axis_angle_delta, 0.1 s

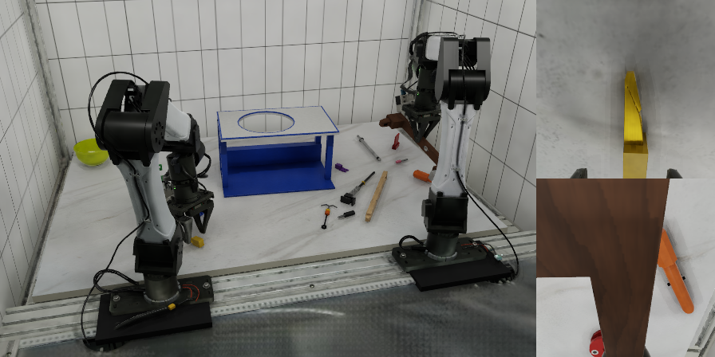R 308 -400 147, 0 0 -100, 14 -99 0, 12. L 161 225 36, -13 -8 -99, 61 -79 -1, 43. Camera -759 259 685, 85 -19 -49, -22 -98 0

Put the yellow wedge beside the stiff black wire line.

right gripper: 0.0
left position: 0.1 -0.4 -1.0; rotation: -0.25 -0.34 -0.91 1.1; gripper: 4.4
